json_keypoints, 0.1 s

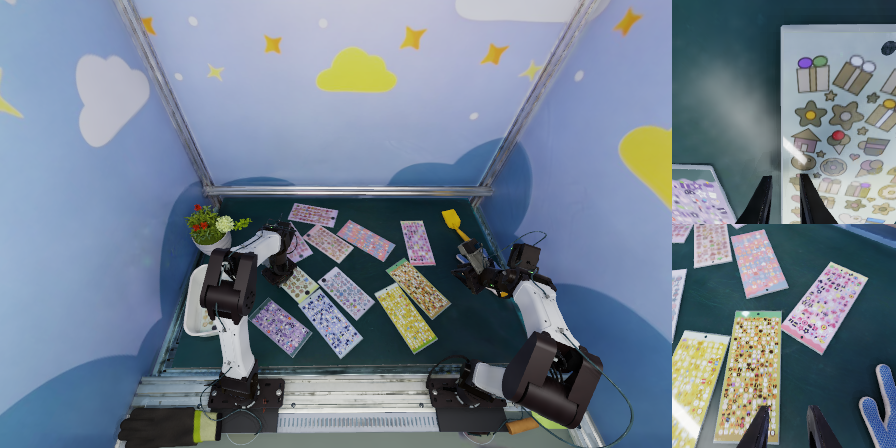R 304 -322 151, 61 44 -66, 58 -82 -1, 28. L 329 248 19, -9 7 -99, 72 -68 -11, 21. Camera -123 65 893, 64 -1 -77, 0 -100 1
{"right": {"points": [231.4, -374.4, 230.2, 290.4, -302.1, 151.0, 318.2, -341.4, 150.5]}, "left": {"points": [339.1, 239.3, 138.6, 343.5, 233.9, 17.1, 314.2, 261.7, 21.6]}}

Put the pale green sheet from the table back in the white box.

{"right": {"points": [231.2, -374.3, 230.2, 290.6, -302.3, 151.0, 318.0, -341.3, 150.5]}, "left": {"points": [339.1, 239.1, 138.6, 341.3, 236.0, 17.5, 316.5, 259.5, 21.3]}}
